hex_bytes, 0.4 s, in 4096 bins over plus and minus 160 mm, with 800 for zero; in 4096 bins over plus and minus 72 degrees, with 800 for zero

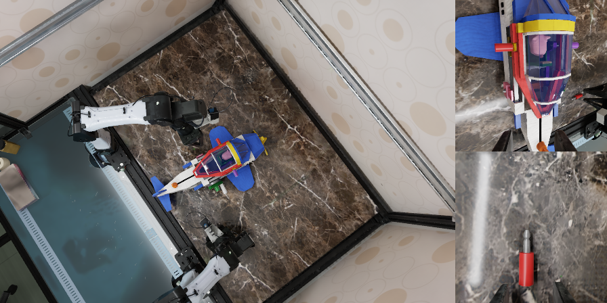R -49 1317 -112, -29 87 40, 78 -3 63, 36. L -103 1105 211, 34 89 -29, 40 -42 -82, 34. Camera 1346, 0 99 15, 100 0 0

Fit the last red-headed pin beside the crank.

8017FC8797FC80D806A9A800800800800800800A1B
